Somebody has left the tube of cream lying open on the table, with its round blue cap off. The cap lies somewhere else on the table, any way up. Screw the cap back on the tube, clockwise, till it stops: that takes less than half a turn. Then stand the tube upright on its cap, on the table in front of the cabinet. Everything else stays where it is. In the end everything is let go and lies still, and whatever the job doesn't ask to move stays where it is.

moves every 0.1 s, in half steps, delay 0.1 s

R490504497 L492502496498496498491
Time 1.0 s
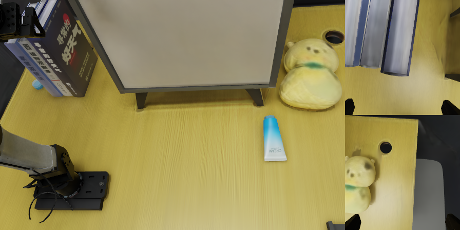C558 R617604368501589546600500498095 L394610380501591542600503492094

R480510495 L487504489498492498491
R459522485 L467512476494484494486
R439526478504502498500 L454518465491476489490
R431526474508506498493 L444522459489470485486
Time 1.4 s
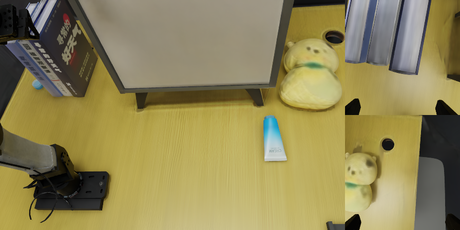C558 R612607367500590544600500501095 L390611379499592540600502498080

R433526474510510497493 L446524459489470483490
R451522483510514499500 L460522466491476485495
R453526485508514498500 L461526476489478485490
R453530485510516499500 L459530481489478483490
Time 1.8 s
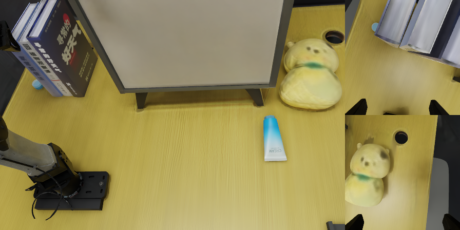C558 R601612362499589545600499504089 L379614373497594535599498516068

R453528483508514498500 L457534487489478483494
R453530481510516501493 L454540491487476483500
R453530481512516501493 L452542497487474483500
R461528484512516501500 L458536499489476485500
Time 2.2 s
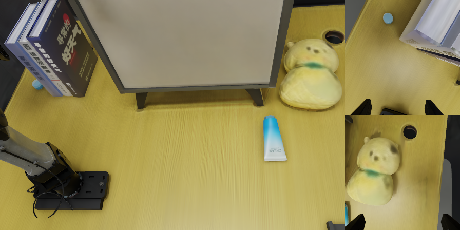C558 R590619358501589546600497504084 L370620370498596528595493531058

R461528482512516501500 L454540505489472483500
R459530481512516501500 L449542511491470485500
R463528484512514501500 L453536513493472488500
R463530482512516501493 L451538519493470488500
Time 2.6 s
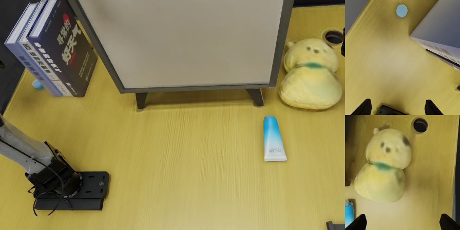C558 R580626353501588547600496504082 L361628370502598520589489545058

R461532480514516501493 L449538523491468487500
R465530482512514501500 L455532523493470490500
R465534480514516501500 L456536529493468490500
R461534480516516501500 L460538532491466491500
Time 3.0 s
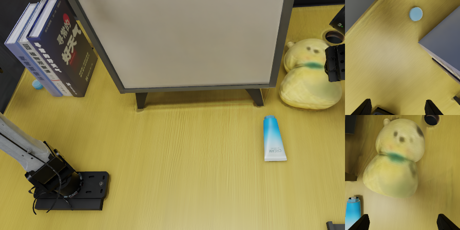C558 R573632349501587549600496504076 L354635372506599514582487556058

R461532478516512499500 L462532530491468491500
R461534478518512499494 L466538532489466491500
R461534476520514499494 L472538534489464491500
R463532476520512499500 L478536533489466491500
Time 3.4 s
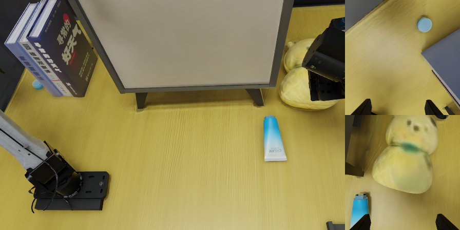C558 R565638343502585553600496503073 L349642377510599510572486568058

R461532476524512501500 L484538537487466491500
R462532474526512502500 L491540542487466491500
R464530474526510502500 L497536542487470491500
R464532474528508502500 L505540544487468489500
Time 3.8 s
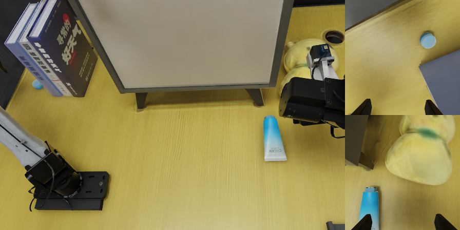C558 R554646335502581559600494504071 L345650383514599505558487581058

R462530472530508504500 L507542545485466489500
R468526474528506504500 L510538539485468489500
R466526474528506504500 L513544543483466487500
R467520476528506506500 L518544541483464487500
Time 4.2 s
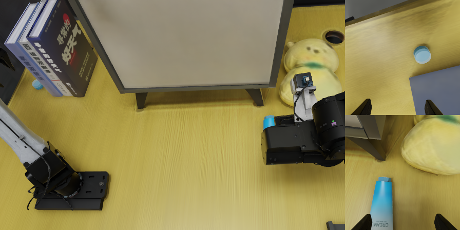C558 R547654328502575566600494504071 L344658390517599501546491589058

R467518476528504506500 L522542539483466485500
R477500491522504507500 L523528521487474487500
R480492495521504509500 L523520515489476487500
R482490495520502507500 L521516513489478487500
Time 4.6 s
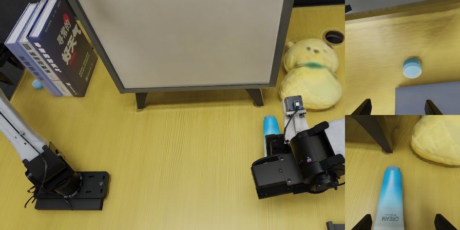C558 R542660323502570571600493504071 L345664396520598499534494594058

R481496491520500503500 L519520515489480487500
R484498493518500501500 L523524513489484487500
R488494497518500501500 L526520508489486487500
R492490500516500501500 L522512505489488489500
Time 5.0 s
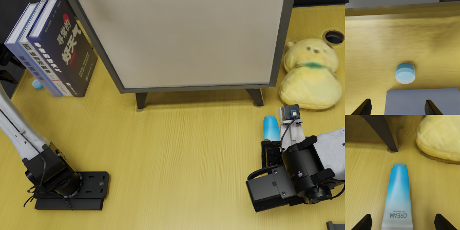C558 R539662321500567575600497502071 L345668399523597498525496597058

R492490498516500499500 L520510507491490491500
R492490498514498499500 L520512505491490489500
R492492496516498497500 L522516503489490489500
R498490500514498497500 L520514501491492489500
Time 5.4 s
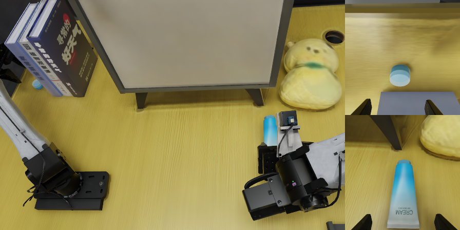C558 R537663319499565576600499502071 L346669401524597498520497598058

R500488504514498495500 L518508497491494491500
R504484506512498495500 L518504493492496492500
R504484506512498495500 L518502493492496492500
R504484506510498495500 L518502493492498492500
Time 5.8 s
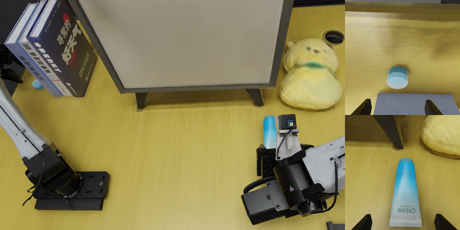C558 R537664318499564577600499502071 L346670401525597498518498598058

R504484506510498493500 L516502493492498492500
R506486506510498493500 L514502495494500494500
R506490504508498494500 L510502495494500496500
R506494504 L506500496
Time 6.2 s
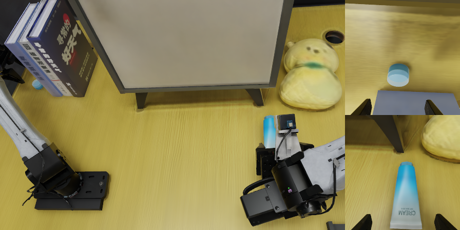C558 R536663319499561579600498502071 L348670401528596496517499599058

R504498502
hold
hold
hold
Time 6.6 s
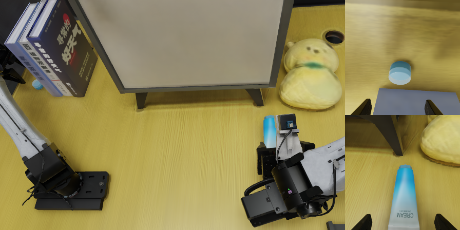C558 R537662319499559580600497503071 L349670401529596494517501599058

hold
R502512508 L500510500
R501524514 L502520500
R502544530 L506534500
R500556538498496502500 L508542500
R496548534 L504532504
R488542527498494504500 L500528508506500502495
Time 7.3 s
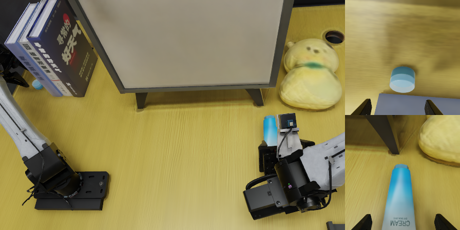C558 R539668323501560580600495503071 L350675400530595492517503598058

R481534523500494506500 L500526508506498504495
R484536525 L502528504
R489528521 L500518504
R487522519500498504493 L498512508506500504500
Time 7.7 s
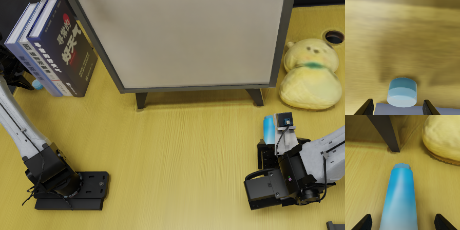C558 R539673326499560580600496504071 L351679399530595492517503599054

R489518517500498504493 L500510506506500502500
R491518519 L502512504
R495518518 L502512502
R495516518 L502508504
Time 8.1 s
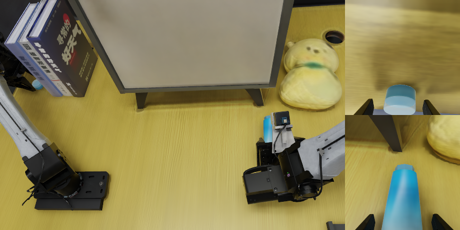C558 R538675329498560580600497504064 L351682400530595493517502599054

R493514516 L502508504
R495514518 L502510504
R495512514 L502508502
R497508510 L502504502
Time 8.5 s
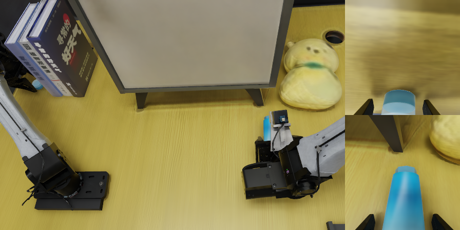C558 R537677330498560580600497505064 L351683400529595494517501599054

R496506506
R496504506
R498504506500500502492 L502500500502500502492
R498504506500500500492 L500500500502500502492
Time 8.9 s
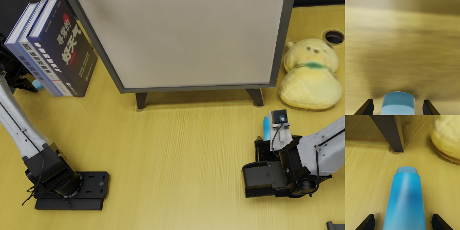C558 R537678331498560580600497505063 L351684400529595494517501599052

R500504506500500500484 L500498500502500502484
R500502504500500500484 L498498498502500502484
R500502502500500500484 L498496496500500502484
R500500500500500500484 L498496494498500502484
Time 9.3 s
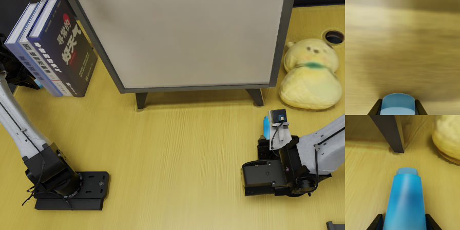C558 R537678331498560580600497505046 L352684401530595496516499599034

R500500500500500502492 L498496496498500502484
R500500500500500502492 L498496496498500502492
R500500500500500500492 L498496496498500502492
L498496496498502502492
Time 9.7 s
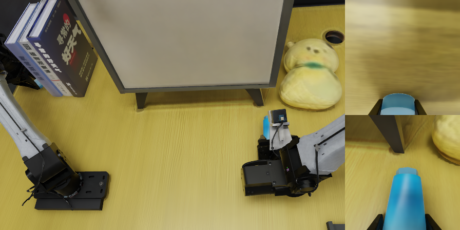C558 R537678332497560580600498505046 L352684401530595496516499599032

L498496496
L498496496
L498496498
hold
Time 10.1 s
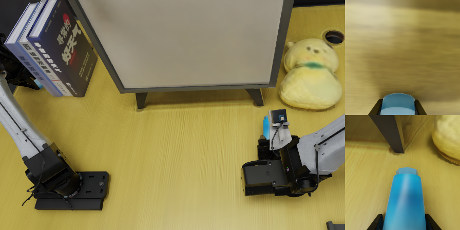C558 R537678332497560580600498505046 L352684400529596495517500599032

hold
hold
L500498504
L500498506
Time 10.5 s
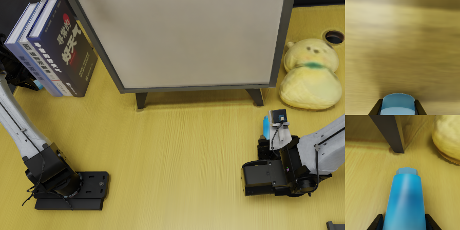C558 R537678332497560580600498505046 L352684400529596493517502599032

L500498506
L500498506
L498498506
L498498506
R500494498 L498490506
R498486496 L498482506
R496476494502496500490 L496464492506500498490
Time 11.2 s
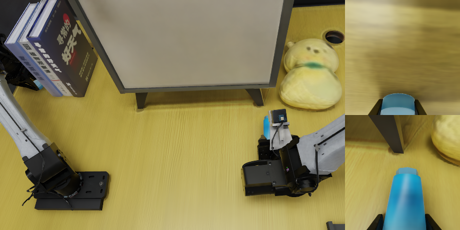C558 R537678332498560580600496505046 L351684400529596494517502599032

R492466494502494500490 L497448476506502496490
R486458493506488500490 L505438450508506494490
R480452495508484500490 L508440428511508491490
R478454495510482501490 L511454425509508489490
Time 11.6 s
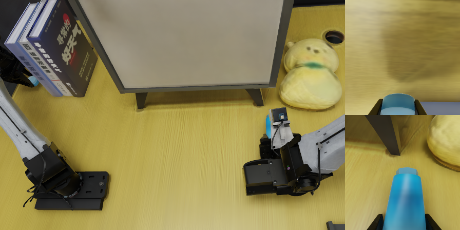C558 R538676332499560580599492507046 L351676397528596497519497598032

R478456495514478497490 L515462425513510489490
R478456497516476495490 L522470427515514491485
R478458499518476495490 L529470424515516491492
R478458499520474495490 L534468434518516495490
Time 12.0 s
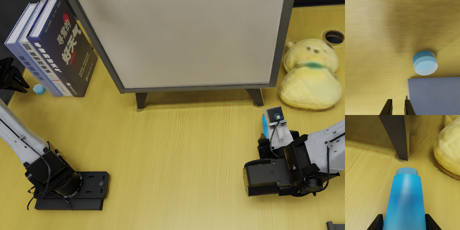C558 R537672331495558581598487516046 L354669383532595500523492597012

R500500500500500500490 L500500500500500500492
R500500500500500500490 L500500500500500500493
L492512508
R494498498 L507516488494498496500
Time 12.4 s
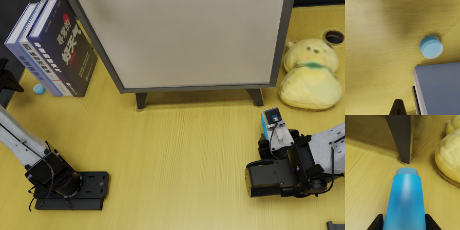C558 R537671331493556582596482520046 L354664380531595505526487596000

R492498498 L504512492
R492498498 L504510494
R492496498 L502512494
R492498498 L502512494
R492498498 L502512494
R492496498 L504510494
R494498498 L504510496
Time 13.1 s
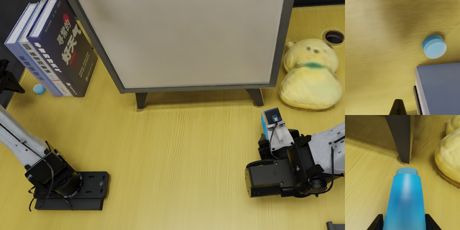C558 R537671331493556582596482520046 L355665379532595504525488596000

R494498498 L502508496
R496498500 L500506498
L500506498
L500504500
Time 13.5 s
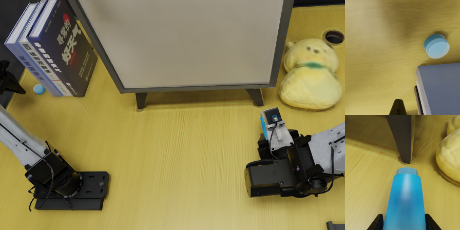C558 R537671331493556582597483520046 L355665379533594503525488596000

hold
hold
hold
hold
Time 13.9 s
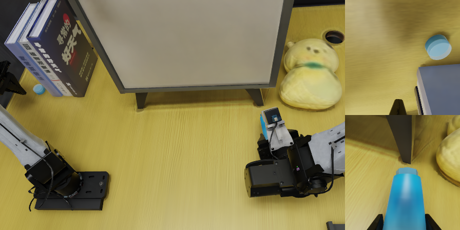C558 R536671331493556582597484520046 L355666379533594503525489596000

hold
L498502506500500502514
L495504514498498502508
L490510529496496504517
L485512545494494504510
L485510557492494506523
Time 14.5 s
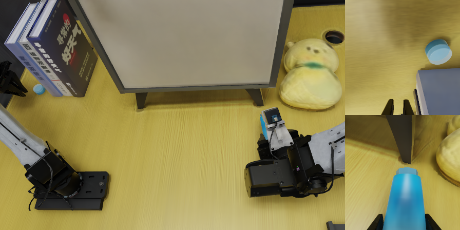C558 R536671331493556582597484520046 L354668381533594501523491597015

L487508553492492506517
L490506539492492506509
L492502530492492504515
L493500524494494504515
